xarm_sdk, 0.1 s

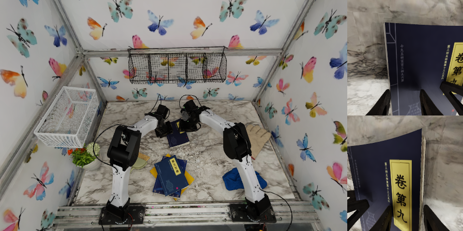R 455 0 38, 14 41 -90, 22 -90 -37, 43. L 432 90 42, 24 -32 -92, 24 -90 37, 42. Camera -122 64 878, 64 -1 -77, -2 -100 0
right.set_servo_cartesian([454.6, 0.4, 38.0, -157.6, -12.5, 8.6])
right.set_gripper_position(392)
left.set_servo_cartesian([431.6, 89.6, 41.8, 157.9, -8.2, 18.3])
left.set_gripper_position(382)

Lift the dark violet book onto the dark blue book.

right.set_servo_cartesian([454.0, 1.6, 38.3, -157.3, -12.6, 8.5])
right.set_gripper_position(381)
left.set_servo_cartesian([432.7, 90.6, 38.9, 158.2, -8.3, 18.4])
left.set_gripper_position(378)
